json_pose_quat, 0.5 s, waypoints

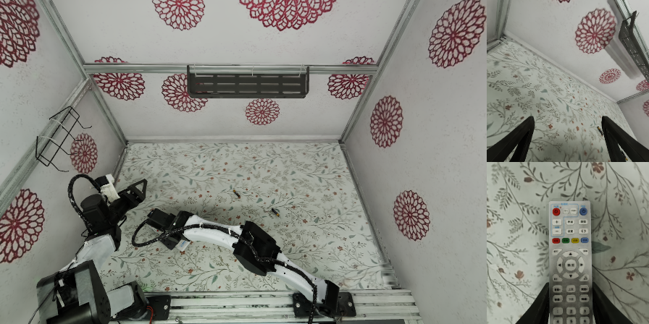R 240 235 19, 23 35 -91, 82 -57 0, 49. L 365 349 179, 94 -24 -23, -4 -77 63, 84. Camera -107 -26 915, 62 -2 -78, -2 -100 1
{"right": {"position": [0.240, 0.235, 0.019], "rotation": [0.102, -0.864, -0.455, -0.189], "gripper": 0.049}, "left": {"position": [0.365, 0.349, 0.179], "rotation": [0.286, 0.764, 0.180, 0.550], "gripper": 0.084}}

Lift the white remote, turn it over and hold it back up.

{"right": {"position": [0.231, 0.197, 0.082], "rotation": [0.199, -0.883, -0.363, -0.222], "gripper": 0.035}, "left": {"position": [0.357, 0.326, 0.178], "rotation": [0.342, 0.767, 0.162, 0.518]}}
